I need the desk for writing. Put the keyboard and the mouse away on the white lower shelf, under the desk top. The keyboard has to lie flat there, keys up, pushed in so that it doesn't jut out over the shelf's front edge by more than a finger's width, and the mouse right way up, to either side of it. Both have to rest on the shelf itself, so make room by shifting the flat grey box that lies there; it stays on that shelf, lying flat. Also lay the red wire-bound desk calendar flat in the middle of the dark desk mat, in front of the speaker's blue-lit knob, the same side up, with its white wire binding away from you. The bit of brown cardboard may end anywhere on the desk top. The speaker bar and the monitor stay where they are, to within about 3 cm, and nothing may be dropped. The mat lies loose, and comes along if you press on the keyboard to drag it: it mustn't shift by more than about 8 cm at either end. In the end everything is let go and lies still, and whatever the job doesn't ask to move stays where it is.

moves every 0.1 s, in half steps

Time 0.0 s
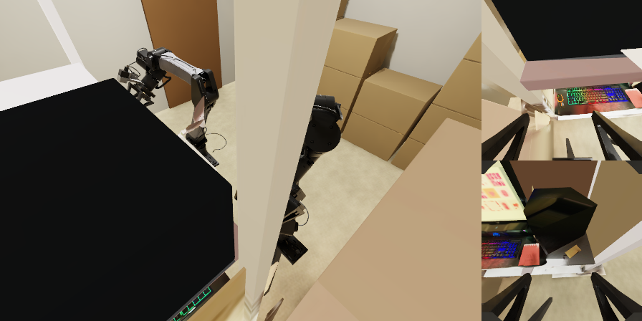C545 R384628456436554446437502577092 L505599307434553447438503578092

L499514507503498500500
L499528513506498497500
L501552520508494494500
L504564522508490494500
L506564517508488494500
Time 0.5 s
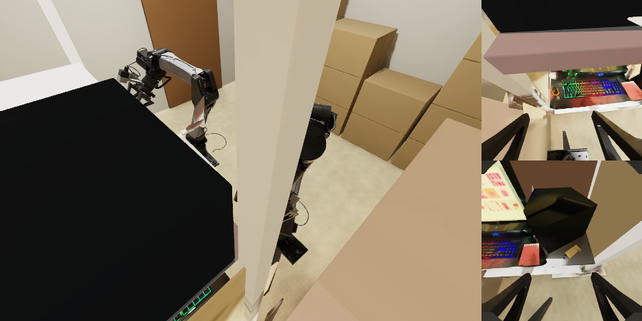C545 R384628456436554446437502577092 L505610313436560452440499580092

L510564507504482496492
L511564497501480496492
L510570495501478496500
L508568485497474497495
L503568476496474499500
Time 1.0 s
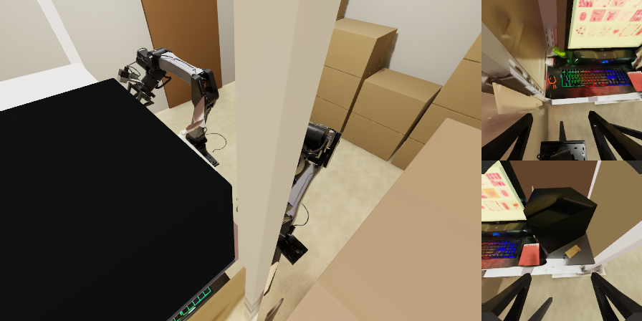C545 R384628456436554446437502577092 L505628317442568455438498578082

L503566467494470500500
L492560458492468503500
L482556454490470505500
L475554453490472508500
L471548446489470509491
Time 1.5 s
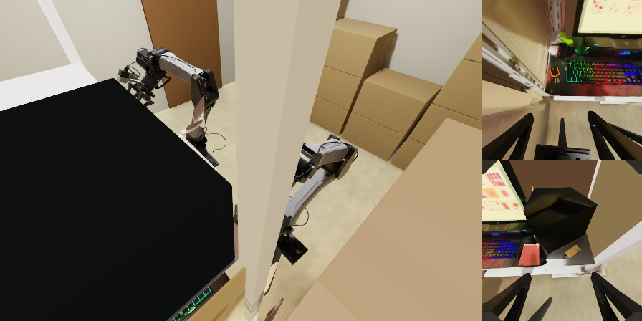C545 R384628456436554446437502577092 L503647314451572451430501571079

L462544447489472509491
L454540447491476510500
L452544443492476509500
L449548440495476506500
L448548442495478506500
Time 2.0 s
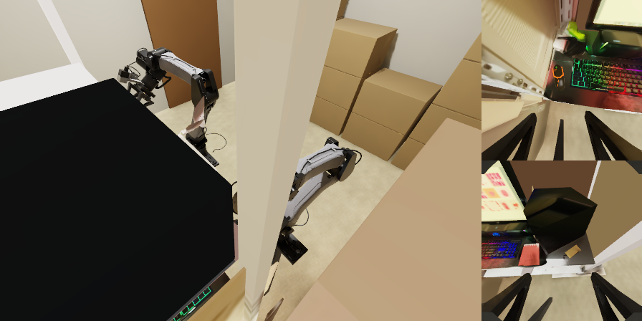C545 R384628456436554446437502577092 L497660308458574447423502564072

L448546442496480507492
L453548441496482507492
L456548441496482507500
L468526452495484509500
L475522456493486510500
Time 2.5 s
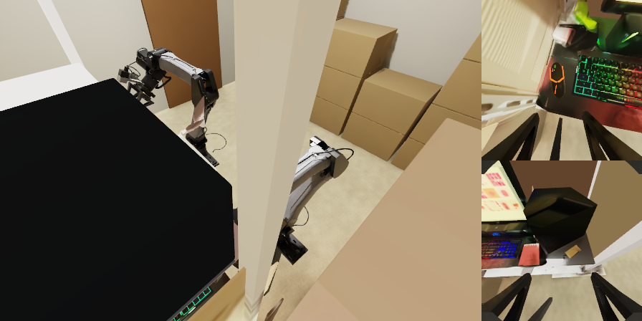C545 R384628456436554446437502577092 L489674300466578448419504559065

L482518457493486510500
L485524460496486507500
L488528465499488504500
L487522469497490506500
L490514475497492506500
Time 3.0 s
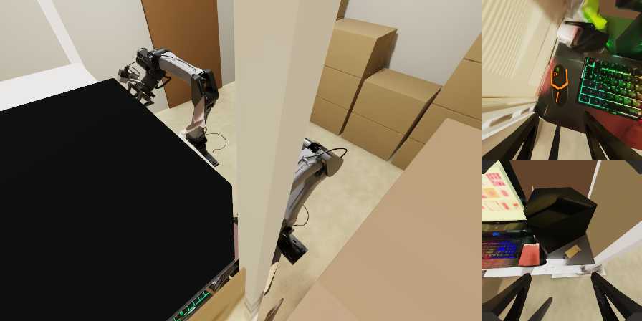C545 R384628456436554446437502577092 L488680295468578447416503555065

L490510478497492506495
L492510482497492506495
L494514483499492504500
L496516483500492503500
L498514482500492503500
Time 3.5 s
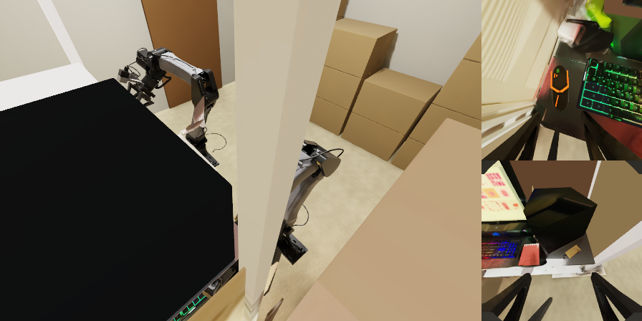C545 R384628456436554446437502577092 L487683294469579447415502553060

L498510485499494504500
L499504489499496504500
L497502492
L497500492
L497500494
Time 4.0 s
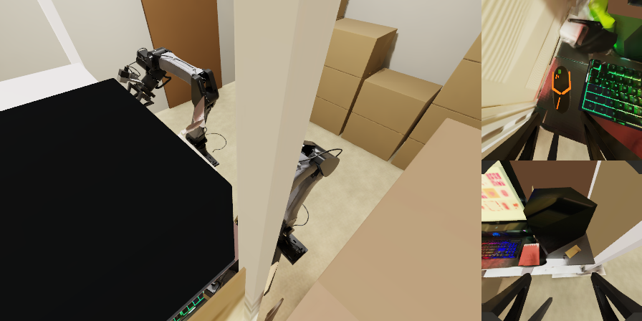C545 R384628456436554446437502577092 L487684292470578446414502552060

L497502494
L497502494
L497502494
L497502494
L498502496
L498502496
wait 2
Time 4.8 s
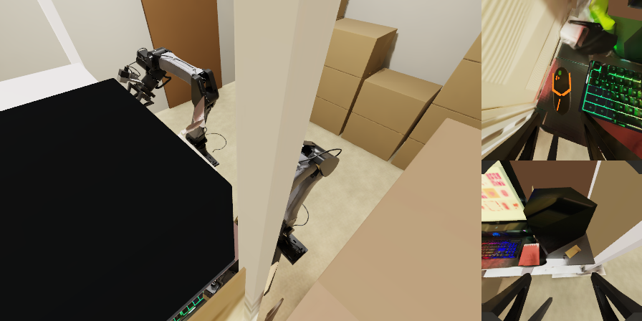C545 R384628456436554446437502577092 L486684292469578445414502551060

hold
hold
L497508494
L494512492
L489526482
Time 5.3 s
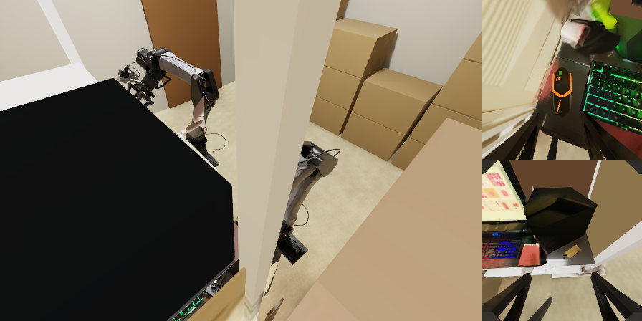C545 R384628456436554446437502577092 L486686291470578446414502551060

L485532472499500499500
L481538467
L476538464494502500500
L476532467493504502500
L476528470492506503500
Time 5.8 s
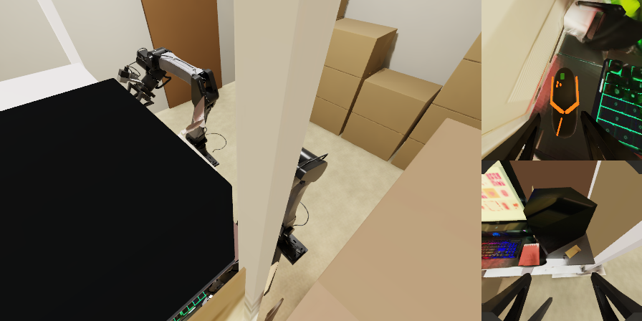C545 R384628456436554446437502577092 L484696286473580447413503549060

L477524471493506505500
L479522473493506505500
L482516478494504503500
L484508485494504503500
L490500491496504502460
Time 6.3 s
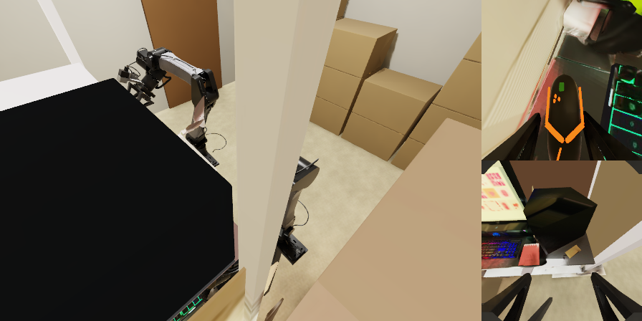C545 R384628456436554446437502577092 L482701282471579445413502549051

L494500495497504500460
L497500497497504497460
L497500497497504497460
L499500499499504499460
L490474499496506502490
L483448501494506503490
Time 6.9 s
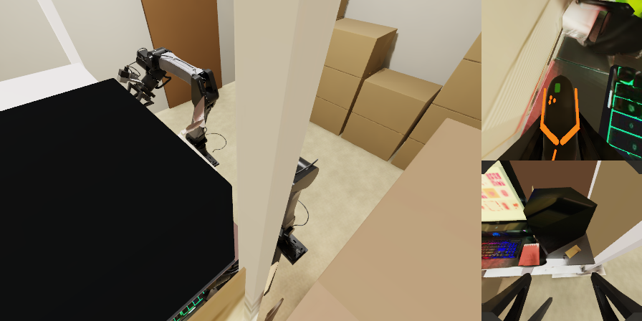C545 R384628456436554446437502577092 L482701282470578446413502550042

L488428510497508503490
L491410516497508503490
L489414515497508503490
L494430516500508500490
L495458514503506497490
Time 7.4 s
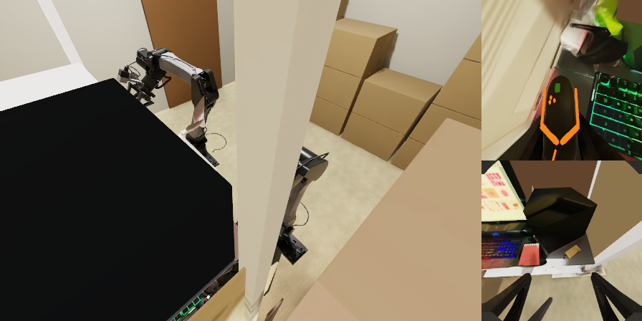C545 R384628456436554446437502577092 L482690284468578446414500551042

L495472512501506496490
L490474505499506499490
L486470501496506502490
L484466497494506503490
L484466497494506503490
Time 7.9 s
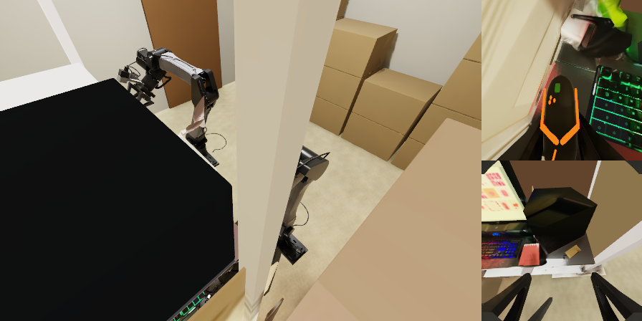C545 R384628456436554446437502577092 L483691285470580448414501551042

L483466495494506503490
L483466495493506505490
L483464495493504505490
L483464495493504505490
L483464495493504505490
L483464495493504505490
L483464495493504505490
L484468494493504505490
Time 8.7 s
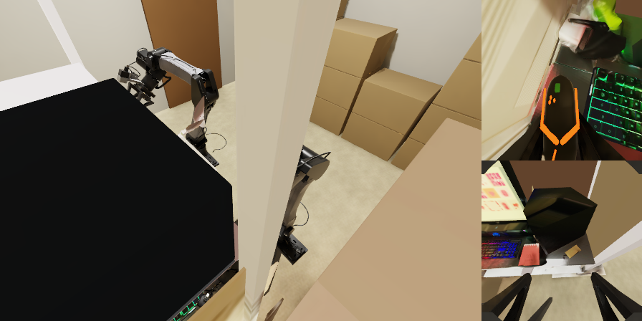C545 R384628456436554446437502577092 L482688285468579447415500552042

L491478495496504502490
L499492499
hold
hold
hold
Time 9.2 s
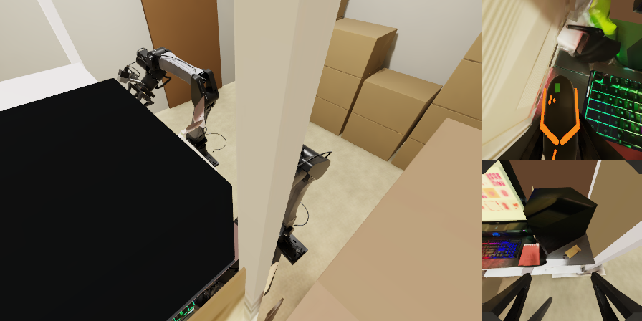C545 R384628456436554446437502577092 L481687285468578447415501553042

L497498497
hold
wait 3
L494496513500504500490
L489492527500510500490
L483486555500520500490
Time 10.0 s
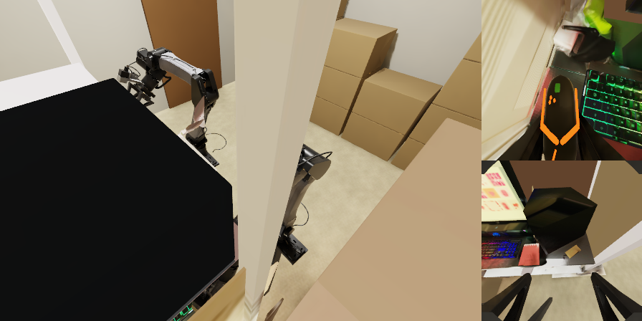C545 R384628456436554446437502577092 L480686287466578448417501556042

L482482576501526499490
L488488578503526497490
L497502587507528493490
L507514590508530488490
L510518593509530487490
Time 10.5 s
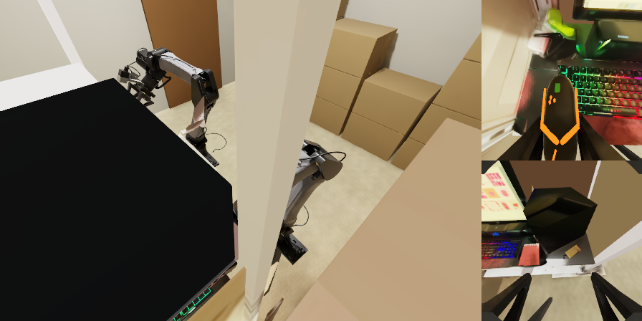C545 R384628456436554446437502577092 L474678302453576454430500571042

L515524597508532485490
L520532600508534485490
L524536589506532484490
L525538588506532484490
L523540588506534484490
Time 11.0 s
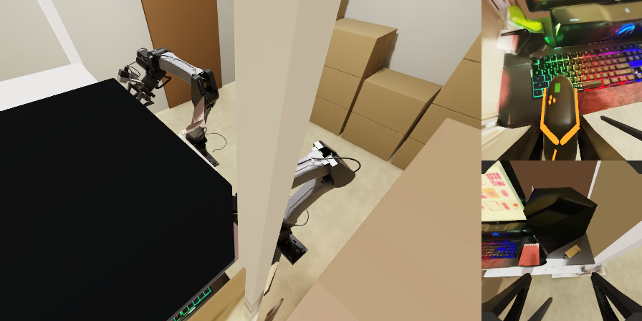C545 R384628456436554446437502577092 L472677319445577467449500586042

L524542578505530483490
L522546580505530483490
L518550581503532484490
L519550571504528487490
L516554569504526487490
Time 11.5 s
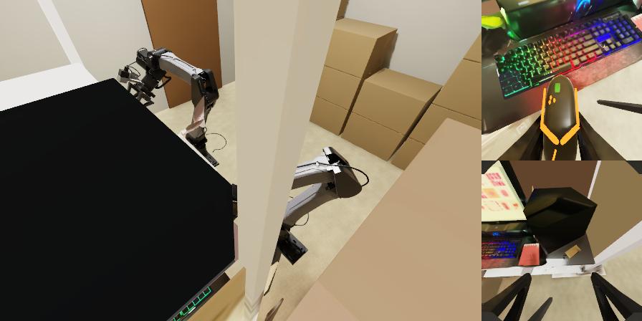C545 R384628456436554446437502577092 L472680336443580482471501596042

L508558569502526489490
L502560572502526489490
L496566570501524490490
L490566567501520493490
L488564567501518496490
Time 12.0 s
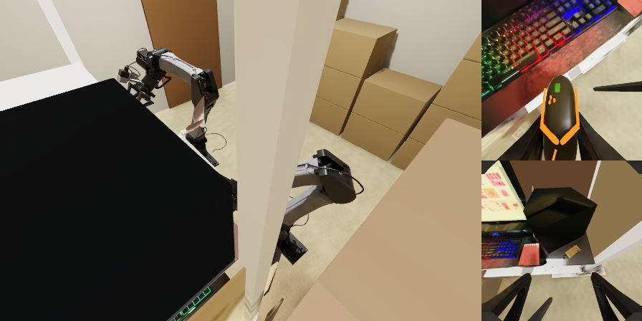C545 R384628456436554446437502577092 L471688350445584494491502600042

L487566564501516499490
L487568561500514500490
L487570559500512500490
L490552534
L490552532499502504490
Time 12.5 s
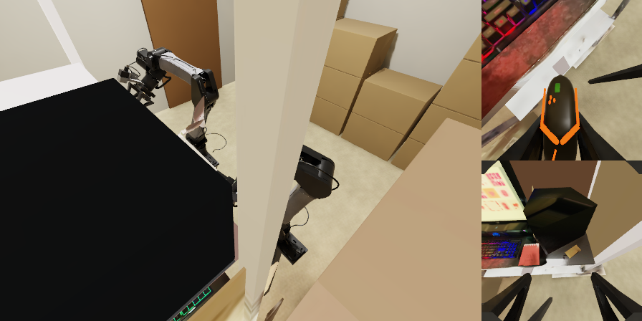C545 R384628456436554446437502577092 L469699364449586503508501600042

L492558536499502504490
L497574548499508501490
L494578551497506503490
L487570550499502507490
L480564552501500511490
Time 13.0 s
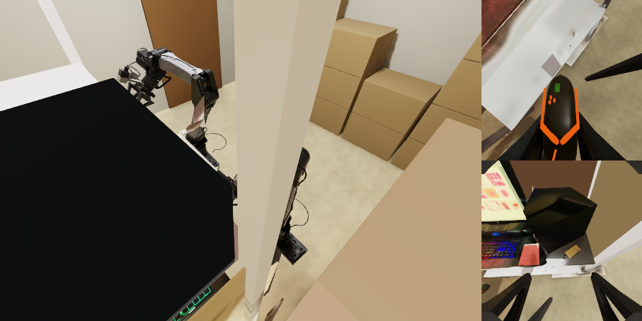C545 R384628456436554446437502577092 L468712377451587508518501598042

L474564547502498513490
L467562545503496514490
L462558544503494514490
L457556542504490517490
L455560538504488517490
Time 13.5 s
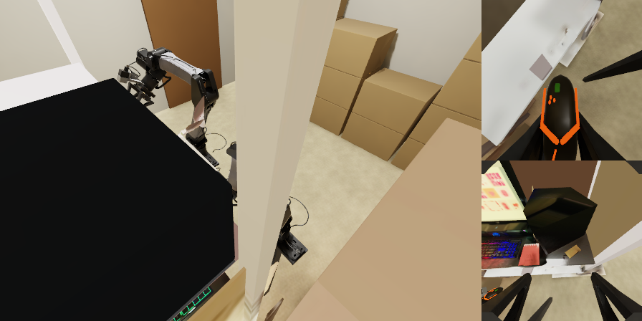C545 R384628456436554446437502577092 L464726387449586510522501598042

L456562530502486515490
L456566522501484514490
L451568518501482514490
L450572514501480514490
L449574502499478513490
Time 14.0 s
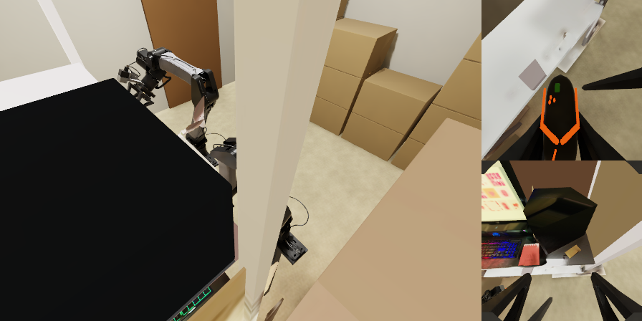C545 R384628456436554446437502577092 L454739395445583509517500599042

L450574492498478511490
L447574484498476511490
L464556478498478509490
L467560468495478506490
L467568462493476505490
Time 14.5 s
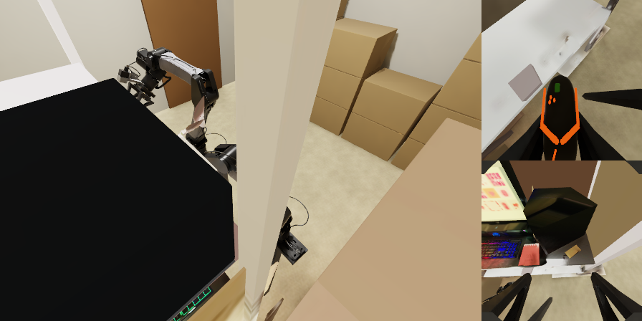C545 R384628456436554446437502577092 L446749398441580507511500599042

L459586462492476503490
L477570460492478500490
L475568456490478499490
L471568455490478499490
L459584452490476499490
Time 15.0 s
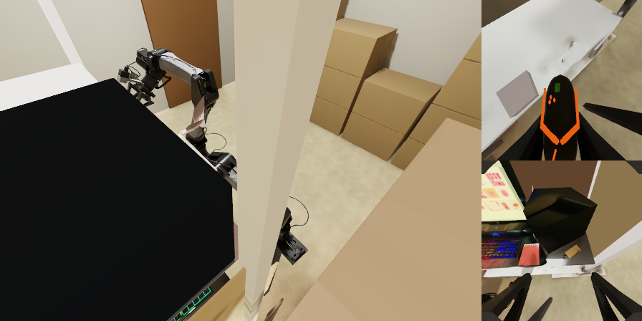C545 R384628456436554446437502577092 L435759400437578504504498600042

L486574447488478495490
L489576441487478491490
L483578441487478491490
L466584445488478495490
L463586434487476494490
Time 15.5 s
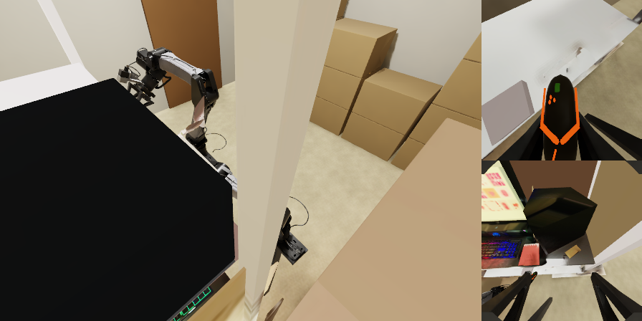C545 R384628456436554446437502577092 L421769398435576499495497600042

L467586429485476489490
L474580430485476489490
L473576429487478488490
L472576423485478487490
L485574427487480485490
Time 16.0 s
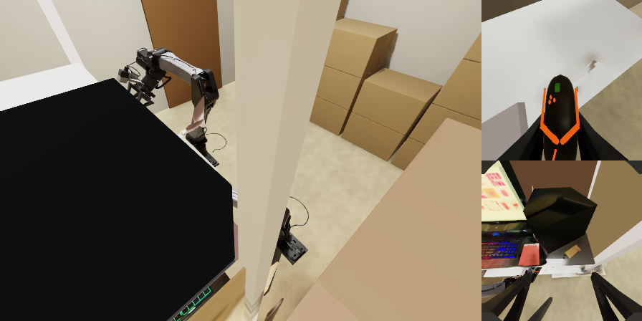C545 R384628456436554446437502577092 L405776394435575493486497599042

L491576424485482484490
L496582427485484484490
L506590437485488484490
L520594442486492482490
L534596450486494482490
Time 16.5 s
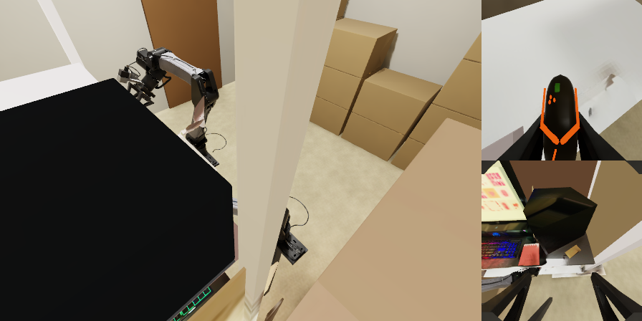C545 R384628456436554446437502577092 L396783388436576489480498598042

L540596458488496481490
L541586464491498483490
L541574464489498485490
L541560464491496486490
L535550467492496488490
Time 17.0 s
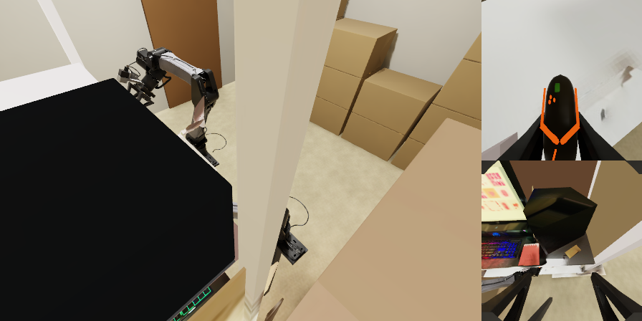C545 R384628456436554446437502577092 L397790387438577488481500598042

L535546467494496489533
L534544469494496489533
L537546469494496489529
L537546469494496489500
L538548470494496489500
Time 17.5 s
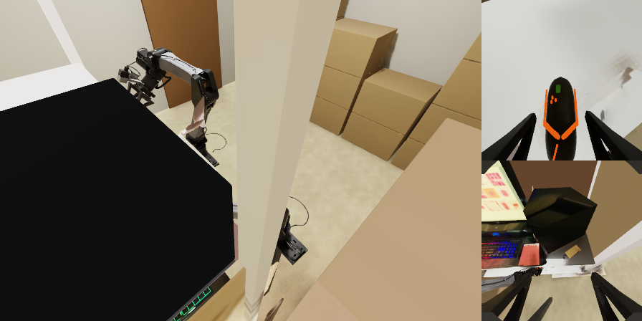C545 R384628456436554446437502577092 L396789387438577488480500598073

L538548470494496489500
L540548468494496489500
L533528476495496493500
L526508483497496497500
L536490487496494499500
L532462497497492503500
L533436500497490506500
L533418506499490510500
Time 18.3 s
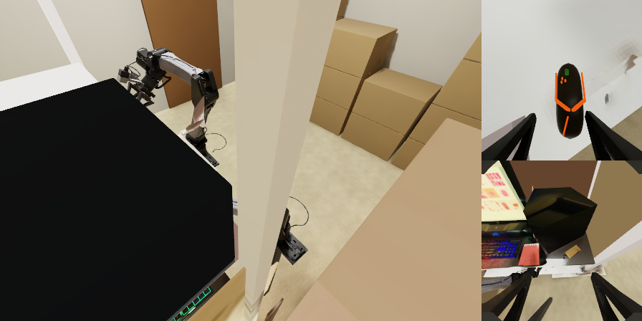C545 R384628456436554446437502577092 L403788385441580486480503598073

L548424503497484516500
L559436497495476520500
L576464488493468523493
L590486479490462523493
L574494472491464522495
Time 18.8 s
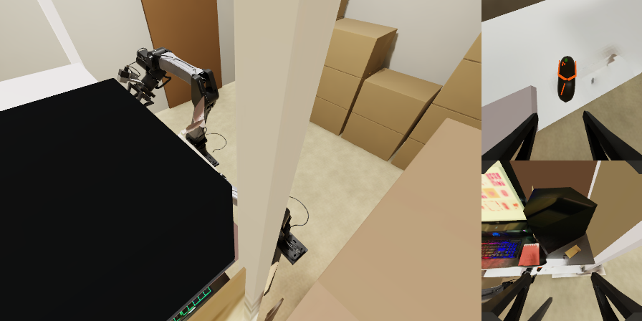C545 R384628456436554446437502577092 L417778389437575479472503596067

L571494467490462523494
L565492464490462523495
L569496460488464522500
L559498462488470516500
L558498460488472516495
